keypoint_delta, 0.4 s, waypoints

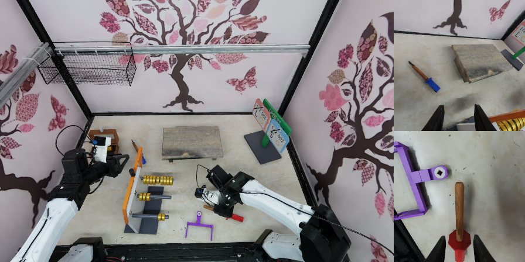R 96 817 283, -14 99 5, 28 -1 96, 35. L -290 674 430, 47 42 78, 88 -33 -35, 37. Camera 889, 0 77 64, 100 0 0

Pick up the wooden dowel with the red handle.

R500500500502500504499500495 L491534490494477513504479509
